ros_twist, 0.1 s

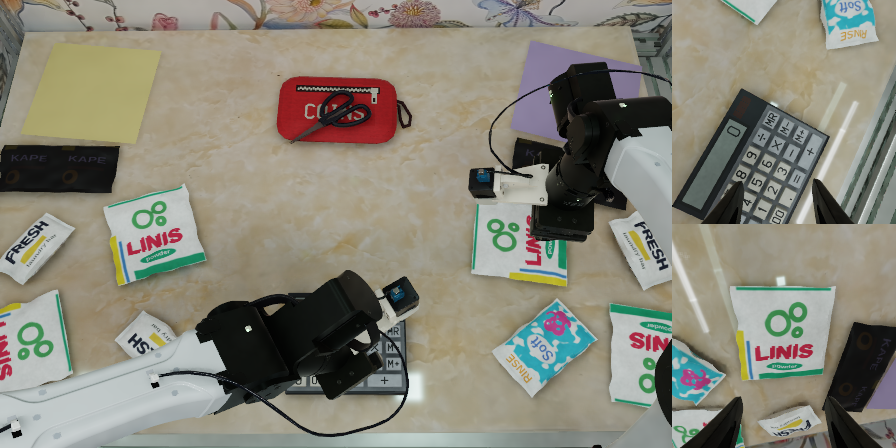R 354 -272 123, 11 1 -99, 98 -15 10, 60. L 182 -26 115, 26 -47 -85, -88 -48 0, 47. Camera -8 1 864, 42 1 -91, 0 -100 -1

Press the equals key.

right_twist: {linear: {x: 0.000, y: 0.000, z: 0.000}, angular: {x: 0.00, y: 0.00, z: 0.00}}
right_gripper: {position: 0.060}
left_twist: {linear: {x: 0.030, y: 0.011, z: 0.008}, angular: {x: 0.03, y: 0.04, z: 0.03}}
left_gripper: {position: 0.087}
